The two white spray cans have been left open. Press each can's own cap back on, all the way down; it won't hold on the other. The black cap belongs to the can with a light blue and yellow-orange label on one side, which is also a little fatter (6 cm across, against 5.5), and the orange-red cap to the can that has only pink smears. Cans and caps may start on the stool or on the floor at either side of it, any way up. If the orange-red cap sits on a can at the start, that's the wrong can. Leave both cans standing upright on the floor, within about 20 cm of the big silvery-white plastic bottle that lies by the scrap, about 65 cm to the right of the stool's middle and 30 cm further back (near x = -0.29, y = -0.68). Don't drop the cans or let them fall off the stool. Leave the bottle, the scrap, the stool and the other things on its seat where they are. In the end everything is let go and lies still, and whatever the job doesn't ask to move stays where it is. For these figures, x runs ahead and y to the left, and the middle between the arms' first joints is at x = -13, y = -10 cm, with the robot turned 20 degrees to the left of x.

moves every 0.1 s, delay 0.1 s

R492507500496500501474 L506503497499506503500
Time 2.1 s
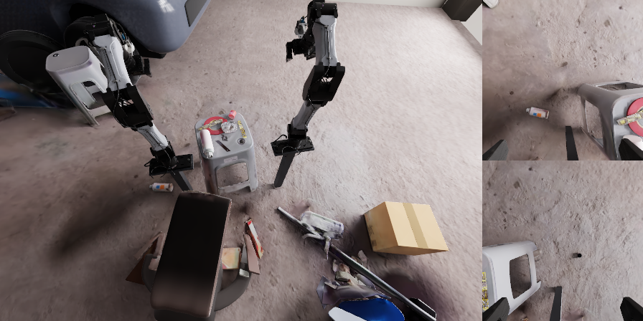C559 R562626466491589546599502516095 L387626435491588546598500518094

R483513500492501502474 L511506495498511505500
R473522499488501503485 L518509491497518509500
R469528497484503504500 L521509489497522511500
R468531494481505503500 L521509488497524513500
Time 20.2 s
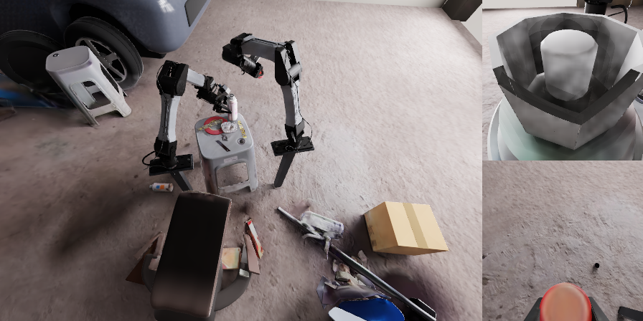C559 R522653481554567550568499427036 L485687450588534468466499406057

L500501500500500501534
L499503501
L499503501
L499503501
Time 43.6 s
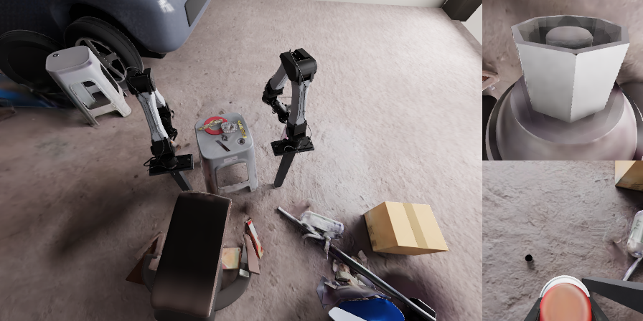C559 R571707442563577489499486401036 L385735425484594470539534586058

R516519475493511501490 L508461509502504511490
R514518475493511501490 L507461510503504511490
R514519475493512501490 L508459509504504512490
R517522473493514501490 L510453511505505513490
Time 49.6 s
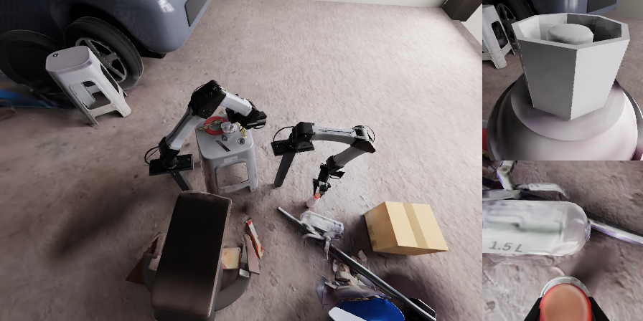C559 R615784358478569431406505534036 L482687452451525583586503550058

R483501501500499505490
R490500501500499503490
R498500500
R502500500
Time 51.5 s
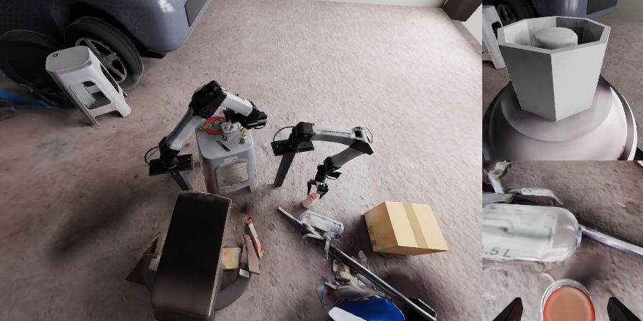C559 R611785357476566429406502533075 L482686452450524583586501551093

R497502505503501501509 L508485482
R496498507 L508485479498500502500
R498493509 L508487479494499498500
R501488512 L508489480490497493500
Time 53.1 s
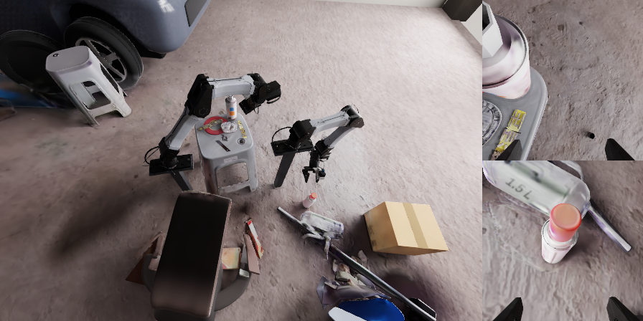C559 R609780383498572430403483485072 L507674447482580558577475559071

R489515539512479509500 L522474518484506471500
R489515539512479509500 L522473520485506471500
R488515539511478510500 L520472521486507470500
R488514540511478510500 L520472522486508470500
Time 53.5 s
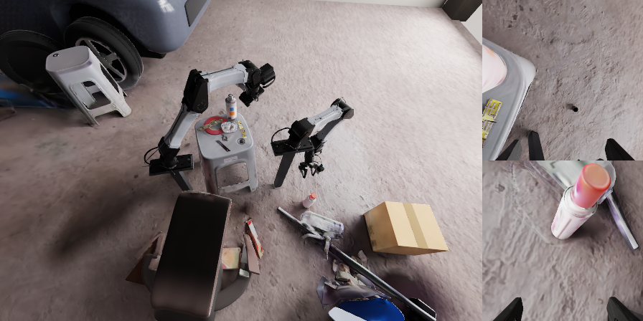C559 R607783394509577437411477460072 L510672455503590544570467564071

R487514539511478510500 L519475523487508469500
R487514539511478511500 L519474524488508468500
R486514538511478511500 L519479524488509469500
R485514538511477511500 L519480524488510469500
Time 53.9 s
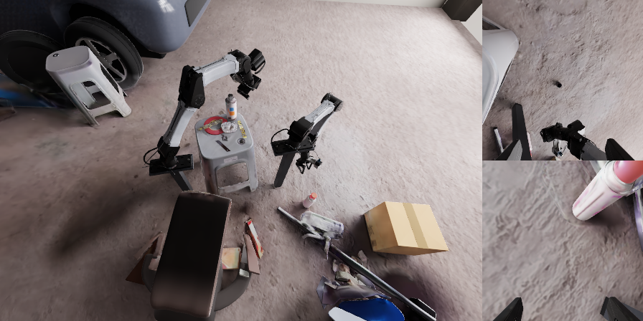C559 R606786405517581444425475439072 L511670463523592532562461568071

R485514539510477511500 L519484524489511468500
R485514539510476511500 L518492523488511469500
R485515540510476511500 L515498520488511470500
R487515542511476511500 L515499520488512470500
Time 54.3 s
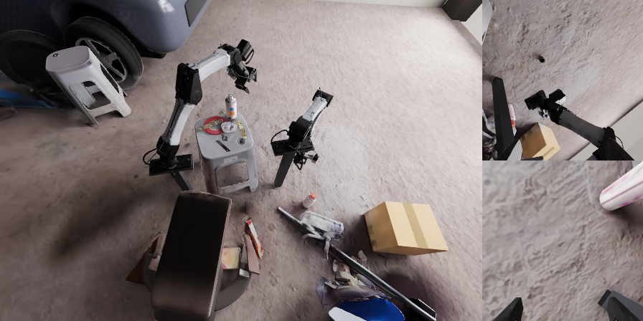C559 R602789415523586455446473421072 L512668472548586520552454572071

R487516545511476511500 L513496519489512469500
R488515546511476511500 L511493519490512468500
R487515547511475510500 L507492518491512467500
R486515545511475510500 L506490517491512466500
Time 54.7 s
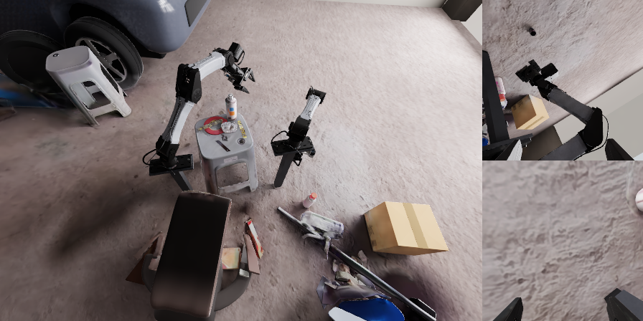C559 R599793428527591469473476407072 L511674480570572503543454577071

R485514545511474511500 L503490516492512466500
R484514546510474511500 L501491515492512466500
R484512547511474511500 L499490513492511468500
R484511548511473510500 L498488511493510470500
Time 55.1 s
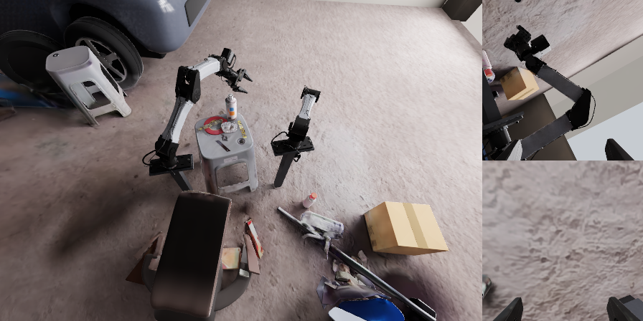C559 R596796439526595481500481402072 L508679487586551492535453581071

R483510546511473510500 L498485507495510474500
R483509546511473510500 L498482504497509477500
R482509546511473510500 L500479501499508482500
R482508543511475510500 L501479498501506486500
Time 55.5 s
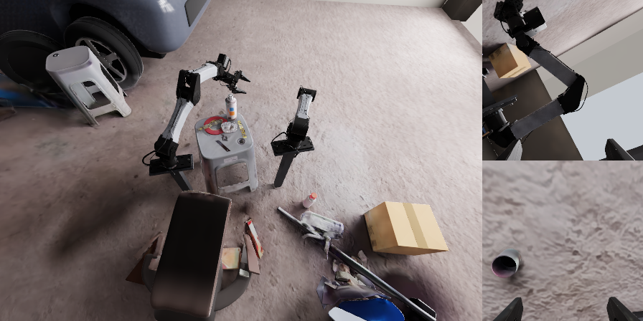C559 R593798449524597492523486404072 L507681489592536486531454583071

R484506535510480508500 L502480498502505490500
R487508529508483507500 L501483498502504491500
R489510526508487506500 L501485498501504493500
R489512522507489506500 L500486498501504493500
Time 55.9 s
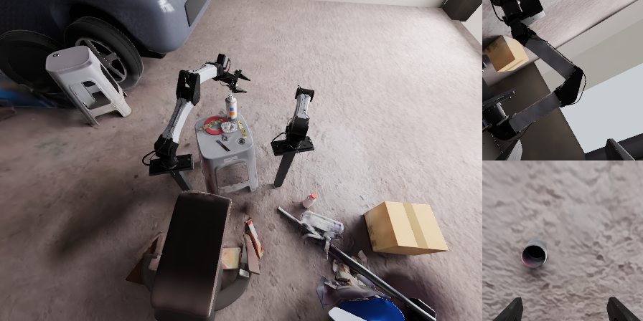C559 R590800456519598501543492410072 L507679489594531484530452582071

R490511522507490505500 L500488498501503495500
R491506519507492505500 L499491499501502496500
R492506517506495504500 L499494501
R493507515506497504500 L500496501
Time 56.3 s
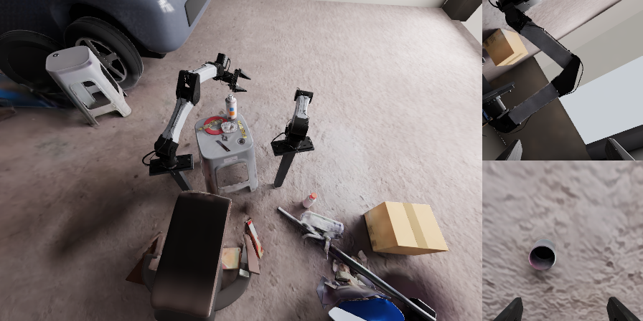C559 R589803458518598503548494413072 L507676489595527482530450582071

R494509515506497504500 L500498501
R494509513505497504500
R494507512505498504500
R494505512505498504500
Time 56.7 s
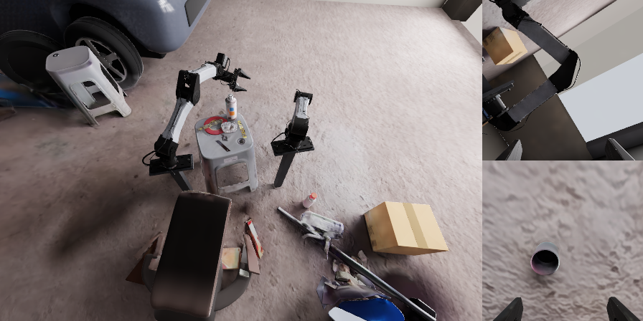C559 R590806459518598504550495413072 L507676489595526482530450581071

R494502511505499504500
R494501511505499504500
R494501511505499504500
R494501511505499504500
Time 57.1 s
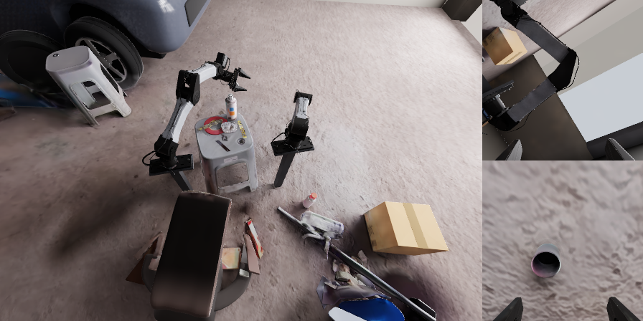C559 R589806459518598504550495413072 L507675489595526482530450581071

R495501510504499503500
R496500508503499502500
R498500505
R499500503
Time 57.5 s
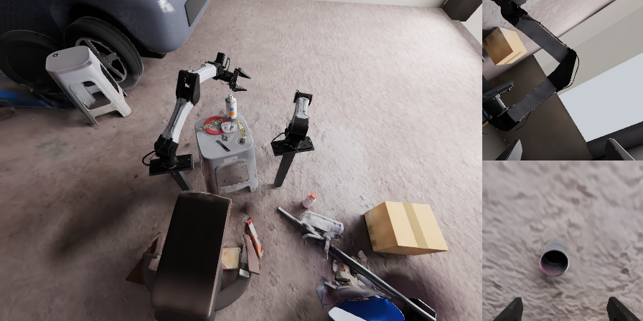C559 R588806461514599507550499414072 L507675489595526482530449581071

hold
hold
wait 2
R502509503
R504518507
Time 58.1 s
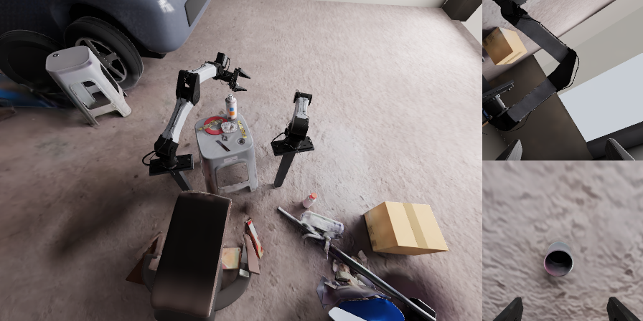C559 R588807462514599508551500414072 L507675489595526482530449581071

R505528508
R505533504
R504527497497500501500
R503520492496501501500
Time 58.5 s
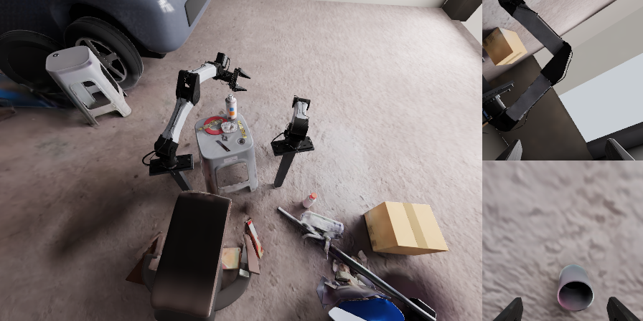C559 R589816468515598512551502414072 L507676489595526482529449581071

R502512491496501501500
R503510495497501501500
R504508497
R504506496
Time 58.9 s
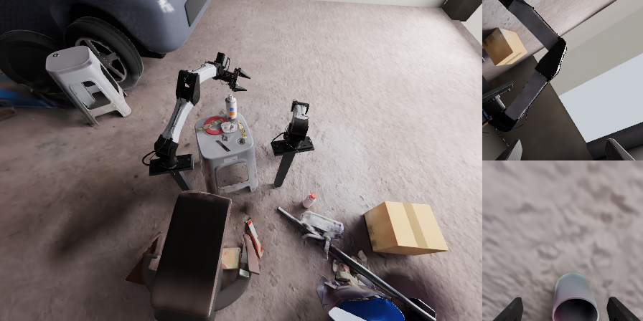C559 R589821467515598510552501415072 L507676489595526482529449581071

R503504495
R502503494
R502502495
R503502495
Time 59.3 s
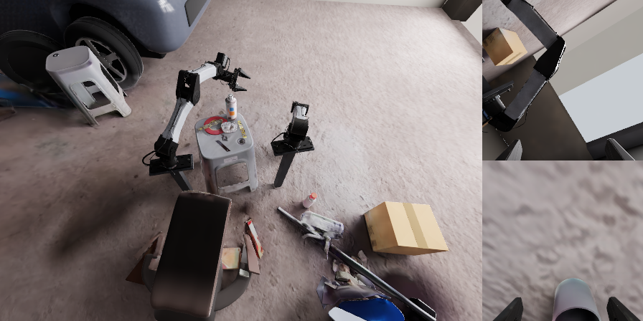C559 R589822467515598510552501415072 L507676489595526482529450581071

R503501496499501501460
R503501496499501501460
R503500496499502501460
R502500496499502500467
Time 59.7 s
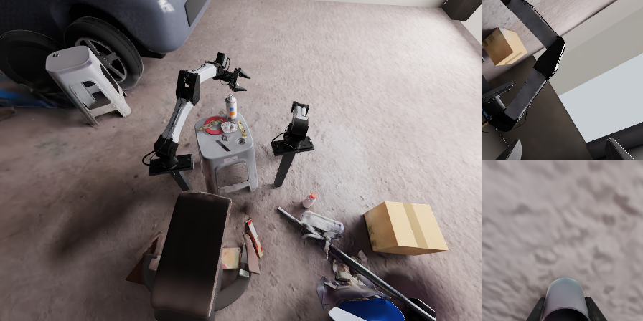C559 R590822467514599510552501415032 L507676489595526482530450581071

R502500497499502500469
R502500497499501500469
R502500497499501500469
R502490497
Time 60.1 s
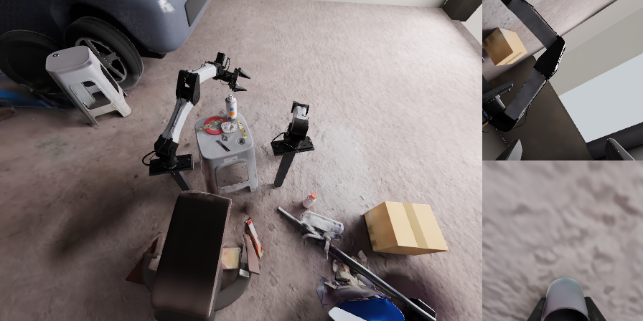C559 R590822467514599510552501415032 L507676489595526482529450581071

R502480497
R503470500
R505463511
R508470526505500497490
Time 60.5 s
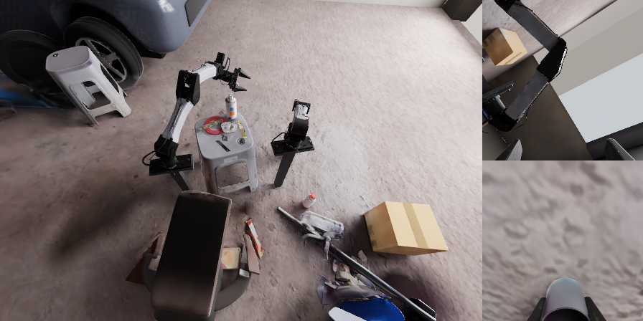C559 R588819458511599502551496414032 L507676489595526482530450581071

R510478534508500496490
R510486531507500496490
R506490522505499497490
R505491518504499498490
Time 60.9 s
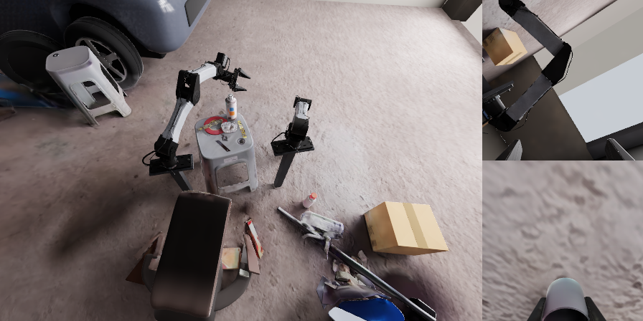C559 R589814461512599505551498414032 L507676489595526482530450581071

R505491518504499498490
R506491518504500498490
R505492515503500498490
R503495509
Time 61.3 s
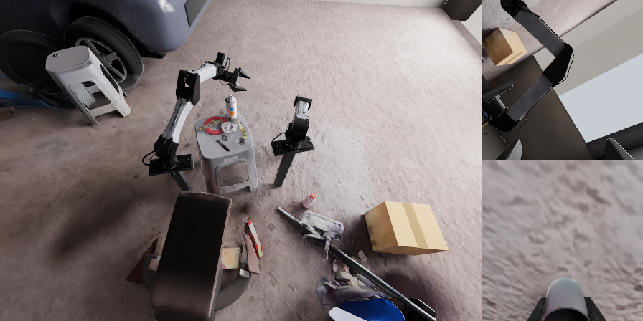C559 R590813464513599507551499414032 L507676489595526482530450581071

R500499502
R498501497
R498502496
R498502496
R498502497
R498502497
R498502497
R499502497
R499502497
R499502497
R499502497
R499501497
R499501498
R499501497
R499501497
R499501498
R496484500501498501490
R492467502503497503490
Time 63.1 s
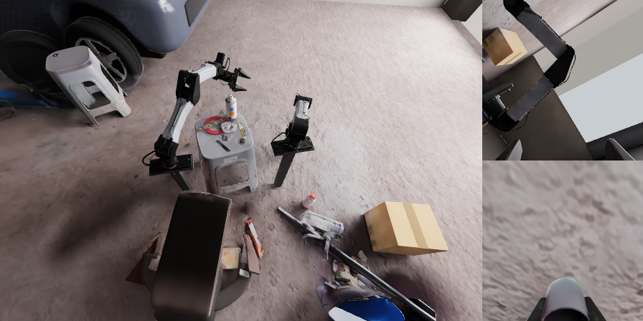C559 R591812466514599508551500414032 L507676489595526482530450581071

R482452512508492507490
R475443533516488510490
R471437549523484511490
R468434554526483512490
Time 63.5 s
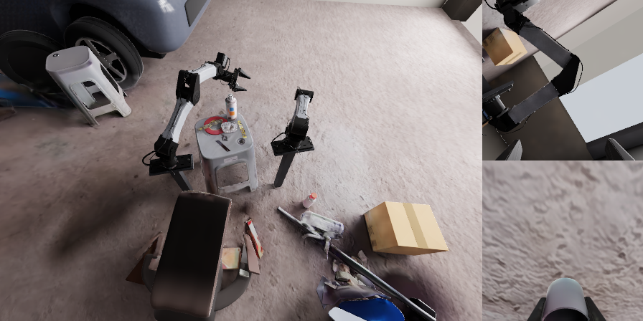C559 R583798462505599511557506418032 L507676489595526482530450581071

R466430550526482513490
R464430544525483514490
R462429539526482514490
R461427538526482514490
